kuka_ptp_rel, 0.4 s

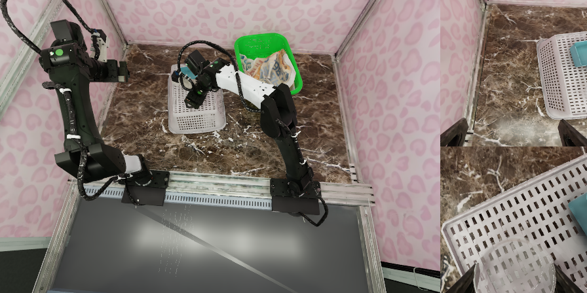R joints 50 129 117 -51 -12 -22, 325 137 121, 12 47 -88, 96 -27 -2, 76. L joints 22 69 87 -72 11 15, 280 378 297, 56 3 -83, 6 -100 0, 96. Camera -191 -17 862, 38 3 -92, 7 -100 0

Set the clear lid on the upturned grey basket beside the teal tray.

R: PTP_REL {A1 -0.12, A2 0.04, A3 0.21, A4 -0.19, A5 -0.32, A6 -0.04}
R: GRIP(96.7)
L: GRIP(96.8)
